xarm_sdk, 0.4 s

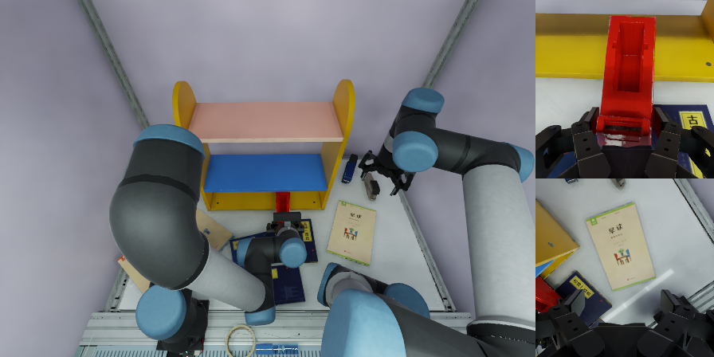R 324 -302 316, -2 1 -100, -65 -76 1, 85. L 337 -22 61, 72 4 -69, 4 -100 -1, 58. Camera -133 32 898, 64 1 -77, 0 -100 -1
right.set_servo_cartesian([323.5, -302.0, 316.2, 179.5, 1.4, -40.3])
right.set_gripper_position(850)
left.set_servo_cartesian([336.7, -21.6, 61.5, -178.9, -46.3, 1.8])
left.set_gripper_position(577)

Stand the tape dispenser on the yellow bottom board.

left.set_servo_cartesian([372.4, -29.2, 61.1, -179.3, -46.3, 2.2])
left.set_gripper_position(180)
